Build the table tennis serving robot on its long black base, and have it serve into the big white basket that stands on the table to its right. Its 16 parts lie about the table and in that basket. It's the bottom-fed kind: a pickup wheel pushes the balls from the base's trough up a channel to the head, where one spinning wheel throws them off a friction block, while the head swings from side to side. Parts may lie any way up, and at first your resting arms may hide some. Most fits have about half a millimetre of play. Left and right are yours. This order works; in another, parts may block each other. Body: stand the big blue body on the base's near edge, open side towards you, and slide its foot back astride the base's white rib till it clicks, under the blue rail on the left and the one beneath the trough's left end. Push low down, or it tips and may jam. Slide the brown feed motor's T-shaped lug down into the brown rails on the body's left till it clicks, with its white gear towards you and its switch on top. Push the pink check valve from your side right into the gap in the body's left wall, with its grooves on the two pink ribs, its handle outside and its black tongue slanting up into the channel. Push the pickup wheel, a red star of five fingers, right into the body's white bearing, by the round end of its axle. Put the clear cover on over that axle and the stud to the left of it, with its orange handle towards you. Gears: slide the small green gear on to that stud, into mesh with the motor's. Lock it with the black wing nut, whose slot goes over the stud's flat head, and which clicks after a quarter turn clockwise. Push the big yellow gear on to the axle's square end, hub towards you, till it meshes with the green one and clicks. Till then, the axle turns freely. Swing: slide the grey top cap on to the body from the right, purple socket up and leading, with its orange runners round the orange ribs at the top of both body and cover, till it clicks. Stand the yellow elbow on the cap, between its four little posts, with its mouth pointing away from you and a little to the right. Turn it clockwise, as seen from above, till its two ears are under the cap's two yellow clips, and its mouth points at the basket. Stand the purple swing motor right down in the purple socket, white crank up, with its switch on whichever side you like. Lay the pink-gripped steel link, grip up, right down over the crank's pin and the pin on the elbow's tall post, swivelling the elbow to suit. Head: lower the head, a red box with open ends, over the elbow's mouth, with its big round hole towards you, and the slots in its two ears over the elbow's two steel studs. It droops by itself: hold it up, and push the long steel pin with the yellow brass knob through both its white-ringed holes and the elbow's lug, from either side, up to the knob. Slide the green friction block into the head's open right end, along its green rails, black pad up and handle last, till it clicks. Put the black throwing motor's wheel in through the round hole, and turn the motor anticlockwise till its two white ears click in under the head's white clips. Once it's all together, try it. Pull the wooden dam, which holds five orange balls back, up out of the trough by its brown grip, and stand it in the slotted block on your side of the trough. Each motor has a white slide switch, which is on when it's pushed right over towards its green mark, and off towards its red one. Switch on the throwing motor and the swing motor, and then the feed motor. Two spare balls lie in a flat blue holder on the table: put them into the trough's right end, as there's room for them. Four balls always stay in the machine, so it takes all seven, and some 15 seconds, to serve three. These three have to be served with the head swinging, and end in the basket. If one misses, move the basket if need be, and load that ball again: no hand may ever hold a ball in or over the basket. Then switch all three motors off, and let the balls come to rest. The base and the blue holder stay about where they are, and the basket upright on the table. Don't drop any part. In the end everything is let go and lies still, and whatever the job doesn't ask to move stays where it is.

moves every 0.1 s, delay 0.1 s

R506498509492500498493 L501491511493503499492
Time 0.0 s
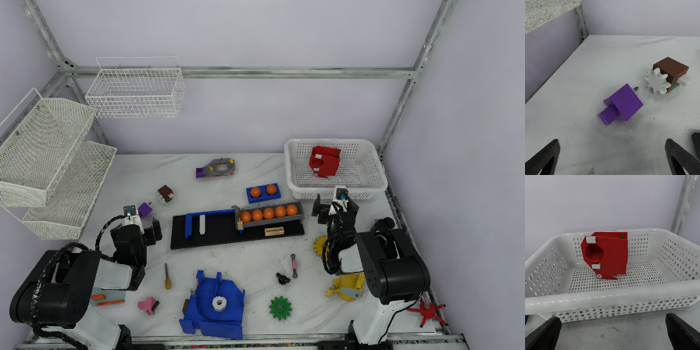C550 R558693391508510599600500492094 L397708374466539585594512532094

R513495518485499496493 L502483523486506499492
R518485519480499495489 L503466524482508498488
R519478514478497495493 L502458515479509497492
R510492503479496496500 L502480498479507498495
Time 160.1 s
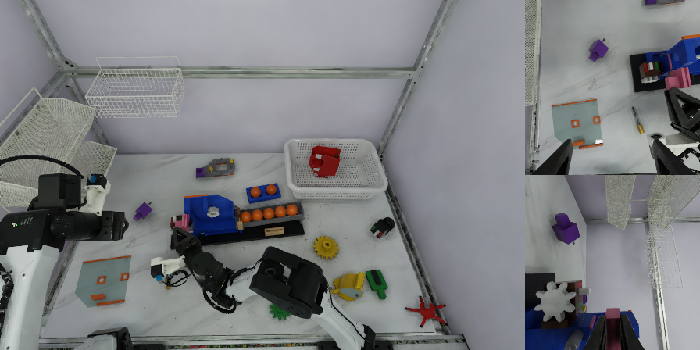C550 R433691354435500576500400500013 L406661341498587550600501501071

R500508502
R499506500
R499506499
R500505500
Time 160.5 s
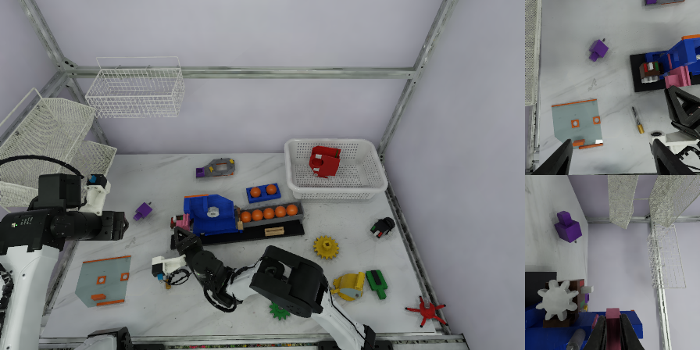C550 R433692355435501576499400501013 L406661341498587550600501501071

R500505500
R500505500
R500505500
R500505500
R500505500
R500504500
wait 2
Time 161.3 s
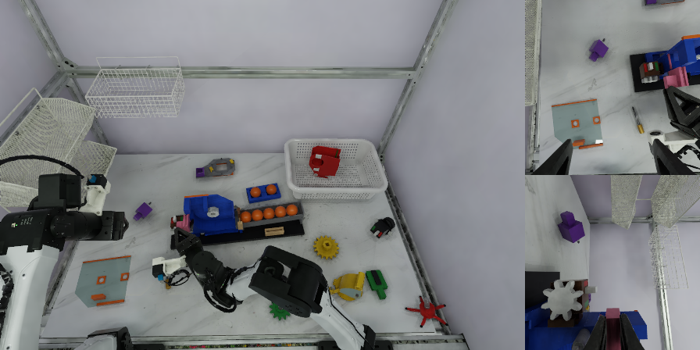C550 R433693355435502576498400501013 L406661341498587550600501501071

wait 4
R500500503
R499500506
R499500505
R499499504
hold
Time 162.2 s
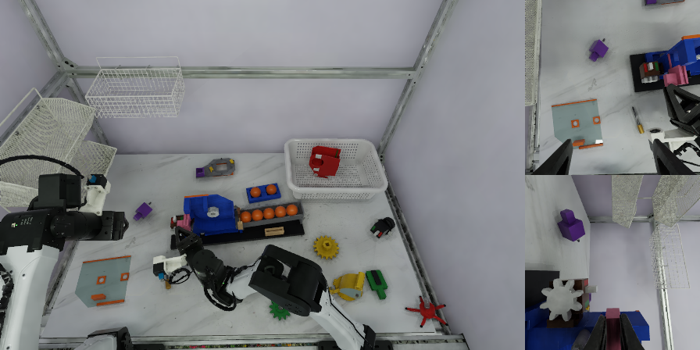C550 R433693356435502576498400501013 L406661341498587550600501501071

hold
hold
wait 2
R499499501
R500499503
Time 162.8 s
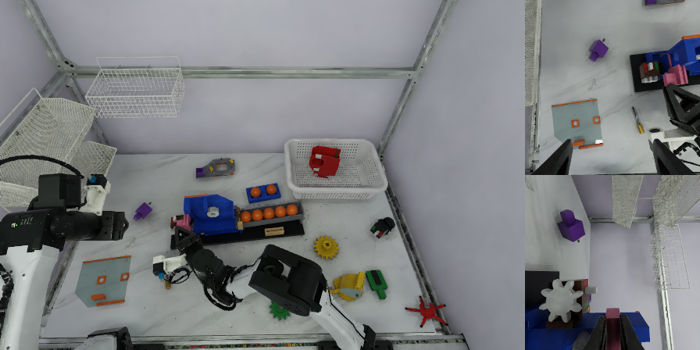C550 R433693356435502576498400502013 L406661341498587550600501501071

R500499503
R500499504499500501490
R500499504
R499499504
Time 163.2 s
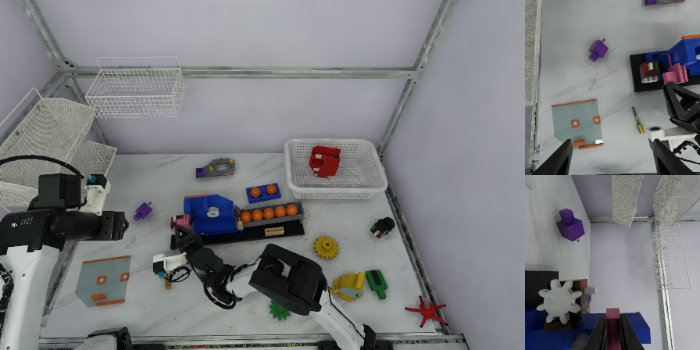C550 R433693357435503576498400502013 L406661341498587550600501501071

R500499502
hold
hold
hold
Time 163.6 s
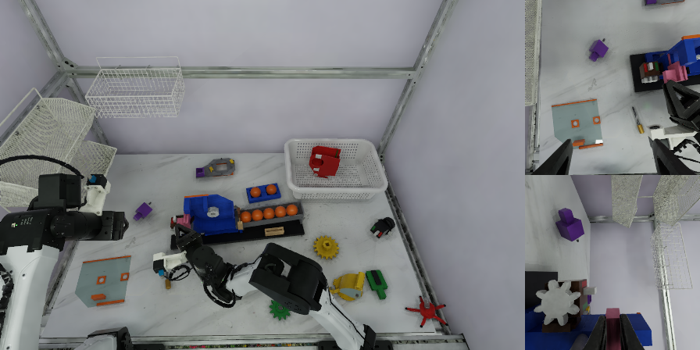C550 R432693358435503576499400502013 L406661341498587550600501501071

R499499505
R498499510
R498499514
R498499514
R498499511
R498499509501500499490
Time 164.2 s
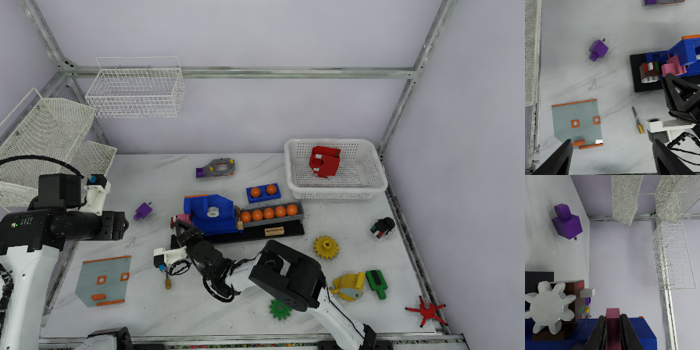C550 R432693362435503576499400503013 L406661341498587550600501501071

R498499509
R498499507
R498499507
R498499506
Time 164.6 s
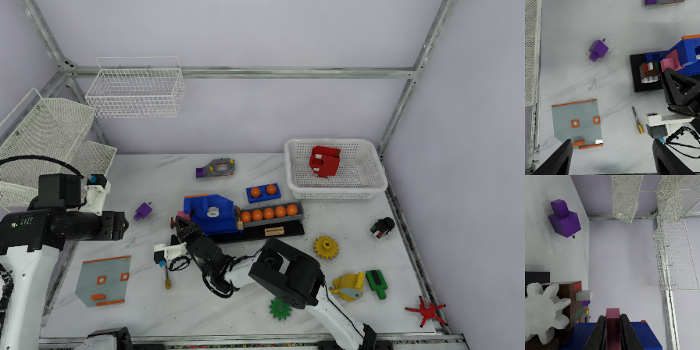C550 R431693365435503576499400503013 L406661341498587550600501501071

R499499505
R499499503
R499499502
R499499502
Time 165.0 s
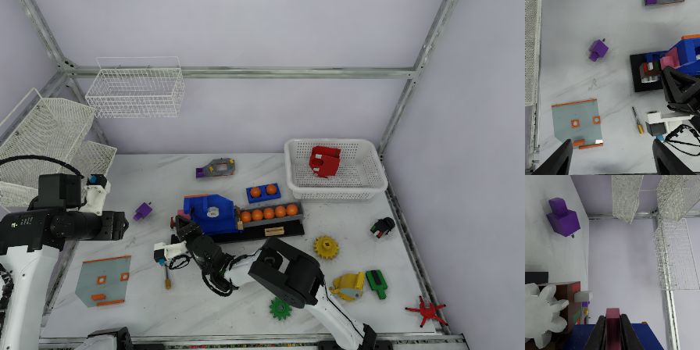C550 R431693366435503576499400503013 L406661341498587550600501501071

R499499502
R499499502
R499499502
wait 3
R499499501501500500514
